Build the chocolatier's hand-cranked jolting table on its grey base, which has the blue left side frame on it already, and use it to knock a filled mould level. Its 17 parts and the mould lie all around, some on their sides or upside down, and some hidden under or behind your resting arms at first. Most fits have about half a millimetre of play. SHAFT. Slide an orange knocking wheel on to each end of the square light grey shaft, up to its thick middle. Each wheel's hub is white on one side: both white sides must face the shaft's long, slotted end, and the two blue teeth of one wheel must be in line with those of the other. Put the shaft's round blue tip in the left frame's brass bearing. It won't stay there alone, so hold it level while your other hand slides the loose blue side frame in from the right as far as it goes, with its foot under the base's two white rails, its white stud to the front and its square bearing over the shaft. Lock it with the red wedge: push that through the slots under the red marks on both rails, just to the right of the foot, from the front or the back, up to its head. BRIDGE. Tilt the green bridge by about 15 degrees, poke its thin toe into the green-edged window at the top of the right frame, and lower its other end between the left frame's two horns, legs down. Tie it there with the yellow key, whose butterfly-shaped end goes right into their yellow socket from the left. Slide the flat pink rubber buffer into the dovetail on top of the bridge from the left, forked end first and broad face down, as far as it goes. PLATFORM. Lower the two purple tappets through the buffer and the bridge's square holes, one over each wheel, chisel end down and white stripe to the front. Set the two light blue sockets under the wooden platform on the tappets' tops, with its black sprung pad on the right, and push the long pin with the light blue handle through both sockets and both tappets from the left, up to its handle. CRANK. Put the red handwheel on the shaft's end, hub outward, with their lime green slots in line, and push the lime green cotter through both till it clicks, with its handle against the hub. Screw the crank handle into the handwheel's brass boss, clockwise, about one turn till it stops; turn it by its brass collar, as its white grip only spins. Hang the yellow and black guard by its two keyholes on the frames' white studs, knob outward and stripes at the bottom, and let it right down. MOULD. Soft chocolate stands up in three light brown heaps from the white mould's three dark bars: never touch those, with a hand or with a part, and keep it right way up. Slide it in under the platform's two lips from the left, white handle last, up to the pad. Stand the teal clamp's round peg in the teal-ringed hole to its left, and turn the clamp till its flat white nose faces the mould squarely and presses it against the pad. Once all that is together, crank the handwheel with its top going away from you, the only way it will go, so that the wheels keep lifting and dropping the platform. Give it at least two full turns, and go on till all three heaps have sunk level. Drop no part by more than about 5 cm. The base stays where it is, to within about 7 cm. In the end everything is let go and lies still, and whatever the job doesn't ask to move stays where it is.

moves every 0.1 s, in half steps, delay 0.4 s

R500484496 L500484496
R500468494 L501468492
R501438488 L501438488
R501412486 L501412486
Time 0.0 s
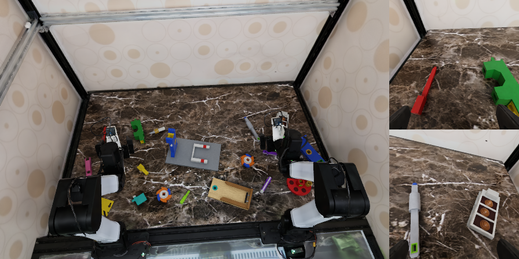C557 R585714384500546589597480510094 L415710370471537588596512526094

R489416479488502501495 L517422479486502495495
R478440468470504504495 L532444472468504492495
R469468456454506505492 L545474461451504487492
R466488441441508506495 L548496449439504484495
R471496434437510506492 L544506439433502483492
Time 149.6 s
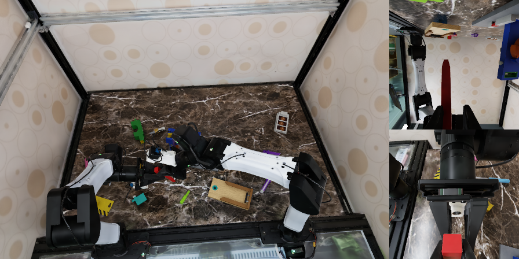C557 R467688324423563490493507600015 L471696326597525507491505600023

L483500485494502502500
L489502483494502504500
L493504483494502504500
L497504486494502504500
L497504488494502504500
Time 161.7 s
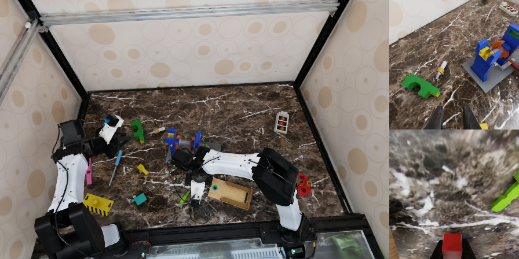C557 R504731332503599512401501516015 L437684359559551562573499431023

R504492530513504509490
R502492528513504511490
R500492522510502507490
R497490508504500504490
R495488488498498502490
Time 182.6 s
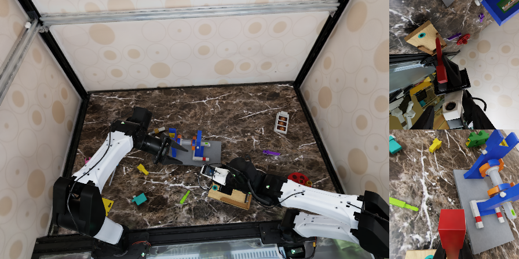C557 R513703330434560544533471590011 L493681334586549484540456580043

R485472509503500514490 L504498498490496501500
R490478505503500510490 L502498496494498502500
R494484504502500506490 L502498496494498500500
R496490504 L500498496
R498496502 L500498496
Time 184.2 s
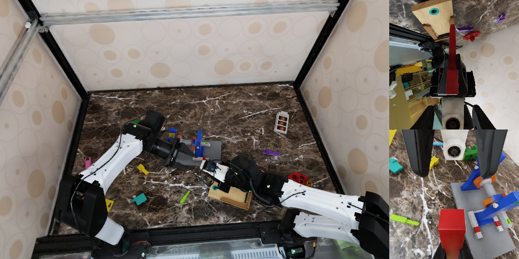C557 R510698331428554545537475590011 L500684328585546477537477590043

L514502507508498501500
L512506507506496502500
R502504500 L512506507506496502500
L511504509508496503500
L509504509508496503500
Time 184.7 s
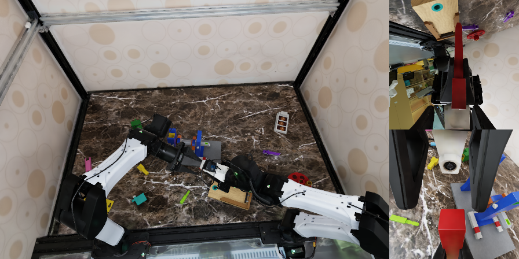C557 R510698331428554545537475590011 L503685327586545476538477590043

L507504511510496503500
L503504510508496503500
L501502512510496503500
L499500512510496505500
L497500510508496505500
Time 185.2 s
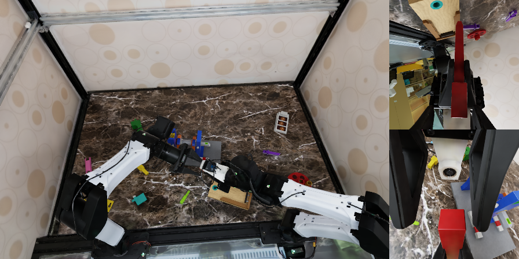C557 R510698331429554544537475590011 L506686326586545475538477590043

L497500510508496505500
L497500510508496503500
L497498508508498503460
L499500508506498502460
L500502504504500502477
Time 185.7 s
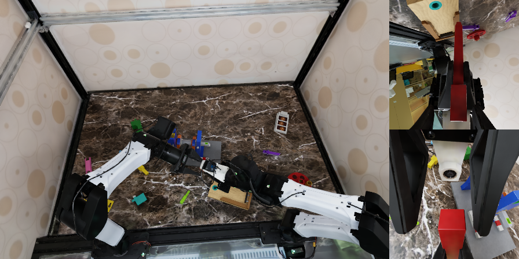C557 R510698331429555544537475590011 L506686327586545476537477590043

L498502502502500502485
L498502502500500502485
L498502502500500502485
hold
hold
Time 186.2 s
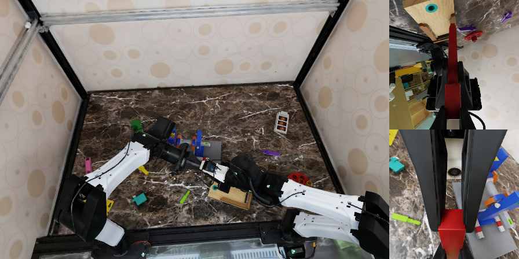C557 R510698330428555544536475590011 L506686327586546478536475590015

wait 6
R502502500500500500514
R500502500500500500513
R506498496500500500511
R511494489
R530478476 L504496498
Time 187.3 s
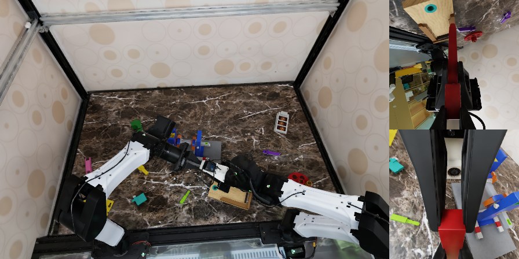C557 R510698331428554544536475590012 L506686328586547479537474589015

R547466465 L504496498
R538476469 L504496498
R524498478496498496500 L504496500
R511520487493498491500 L504494500
R505520490494498494500 L502494500
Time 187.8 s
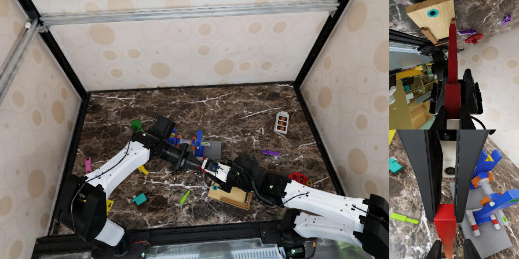C557 R513694329428552546538474589023 L506687328585549479537474589015

R501514490496496496500 L502494498
R499510492 L502494500
R499508492 L502496500
R500506494
R498504494
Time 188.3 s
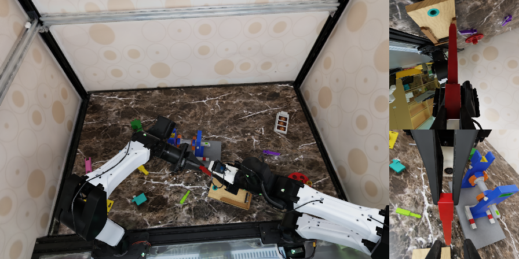C557 R516692328429553546538474589023 L506687327585548478537475590015

R498502496
R498502496
hold
R511498513496502502500 L505510492513504509490
R524496530492508503500 L509522487525506516490
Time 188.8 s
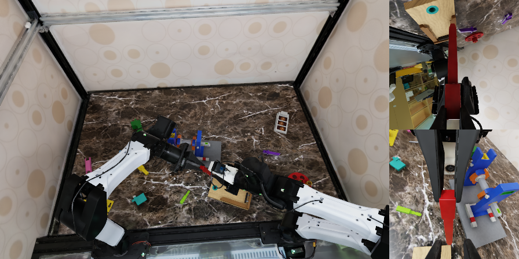C557 R516693328429554546537474589023 L506686327585547478537475590015

R556486558483516507500 L511536481544512529490
R579474576479522513500 L507544480560514536490
R597456575477524520500 L497544486569514541490
R602446561476520526500 L490544493575514541490
R580452532482510525500 L484540503583516546490
R553462510486502521500 L479538509589516548490
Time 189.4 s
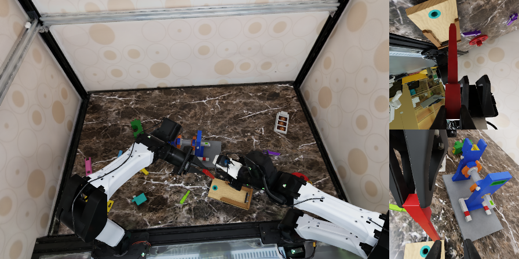C557 R528693339435556550551484584023 L510690323578559480547466581016

R517478487491492513500 L475532516597518551490
R499484484495490510500 L470530522601518553490
R493486487500492506500 L470542534600520559490
R494484494502494504500 L471556542598518565490
R498486496 L469572548593518571490
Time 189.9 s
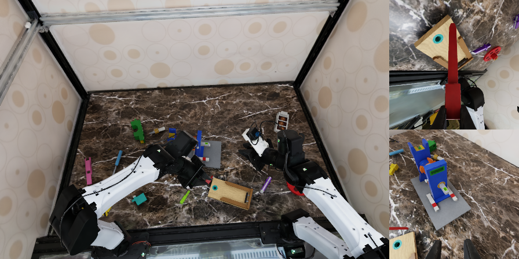C557 R543687348435554554563499578023 L511695318561579498566450555016

R500486498 L466584550589516574490
R500486500 L465578548585516572490
R500490500 L465560546581516568490
R500496500 L469534542578516558490
L471520540575514551490
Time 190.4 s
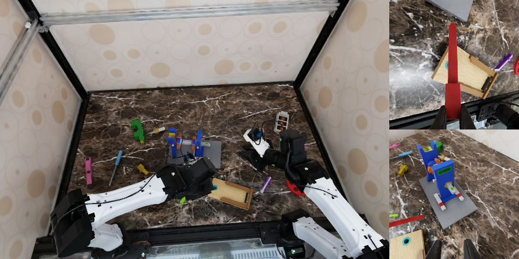C557 R542687346432553550560502580023 L511707316535589531590459516016

L473520538559510540490
L475522538548504529490
L478518535535500520490
L480512531527498514490
L482502527523498510490
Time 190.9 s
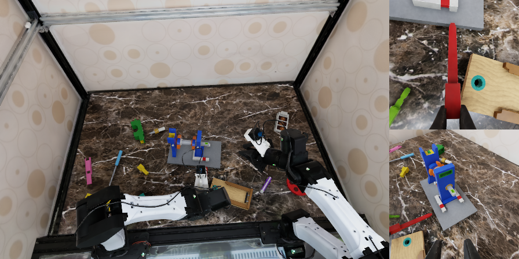C557 R542685346431552551560501580023 L509719317513581558599490492016

L482496523519498509490
L479496519517498509490
L479494519517498511490
L477496518517496511490
L477496516517496511490
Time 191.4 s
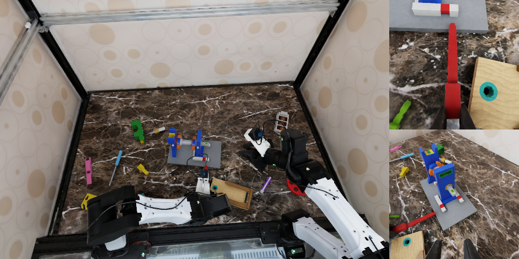C557 R542685346431552551560501580023 L509723319511576564599494490016

L479496515515496511490
L485496513511498509490
L491494509508498505490
L494496506
L496498502
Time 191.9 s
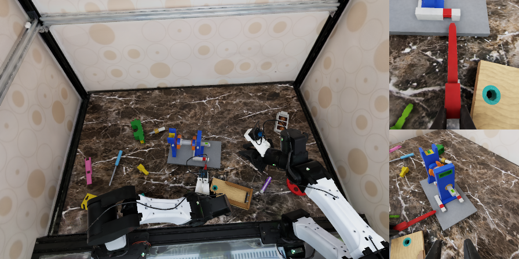C557 R542685346431552551560501580023 L507723321509574567599497490016

hold
hold
hold
L502506500
L500514502498502498490
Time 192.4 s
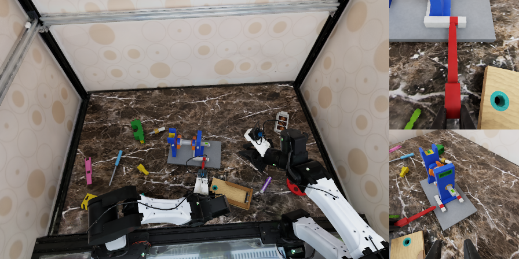C557 R542685346431552551560501580023 L506723322506571570600500491016

L502520504
L504522504
L508516505
L508514507
L505514508
L503516508
L503516508
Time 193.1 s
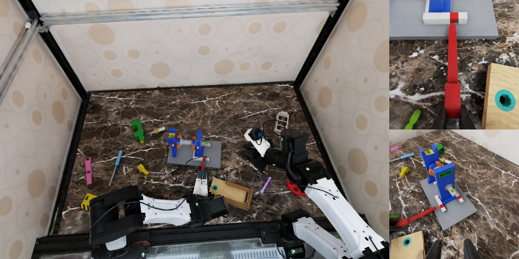C557 R542685346431552551560501580023 L506725322507571570599500490016

L504512506
L504508506
L504506506
L504506506
L502506504
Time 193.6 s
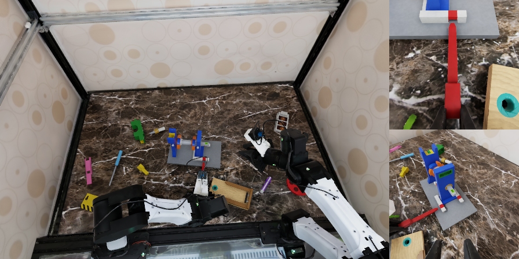C557 R542685346431552551560501580023 L506727323507570571599500490016

L502506502
L504506502
L504506502
L504506500
L504504498
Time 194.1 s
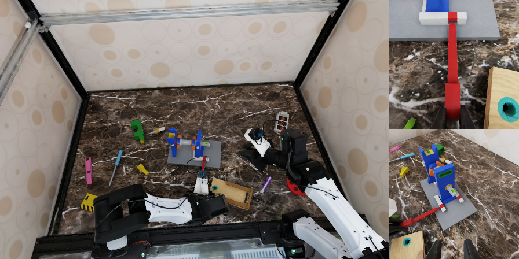C557 R542685346431552551560501580023 L506727324507570571599500490016

L504502498
hold
hold
hold
hold
L500500502
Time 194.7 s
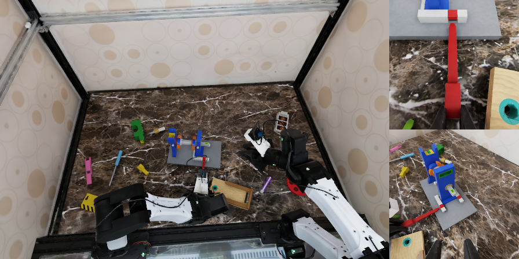C557 R542685346431552551560501580023 L506728324508571570599499490016

L498500504
L499500508
L499500510
L499500514
L501502516
L503502514
L503500514
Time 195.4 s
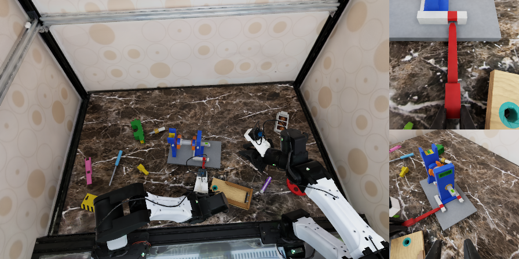C557 R542685346431552551560501580023 L506728325508571570599499490016

L503500516
L503500516
L503500518
L503500518
L503500516
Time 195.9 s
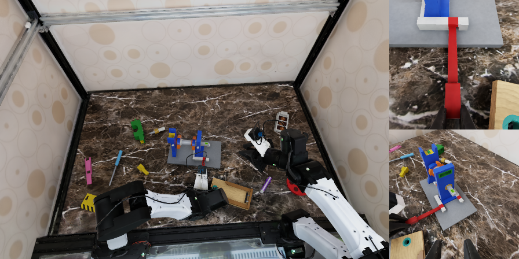C557 R542685346431552551560501580023 L506728328508571570599498490016

L503500516
L503500516
L503500516
L503500518
L503500518
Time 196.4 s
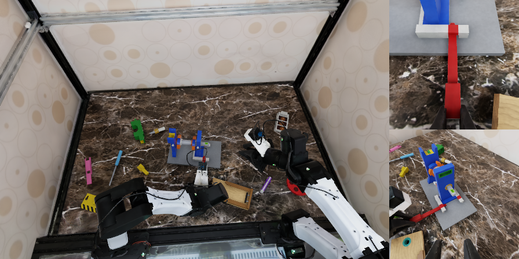C557 R542685346431552551560501580023 L507728332508571569599498490016

L503500516
L503502516
L503502518
L503500518
L503500516
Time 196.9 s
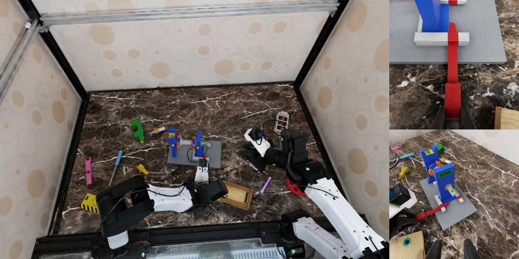C557 R542685346431552551560501580023 L507728335508571569599498490016

L503500516
L503500516
L503500518
L503500518
L503500518
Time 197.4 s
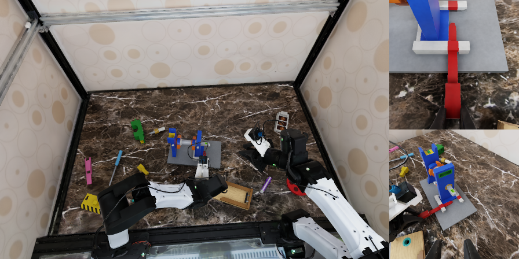C557 R542685346431552551560501580023 L507728338508571569599499490016

L503500518
L503500518
L503500516
L503502518
L503500518
